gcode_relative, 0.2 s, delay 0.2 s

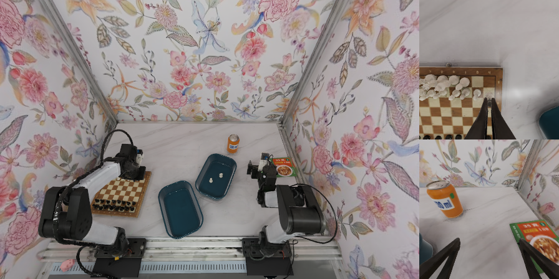R 369 -328 89, 94 -10 -34, -9 -99 4, 95. L 309 285 64, 31 -2 -95, -7 -100 0, 7. Camera -120 -60 882, 63 -1 -77, 0 -100 1

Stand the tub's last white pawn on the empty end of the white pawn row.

T2 G91 G1 X-1.4 Y0.4 Z-7.1 A0.0 B1.3 C0.0 S3.7
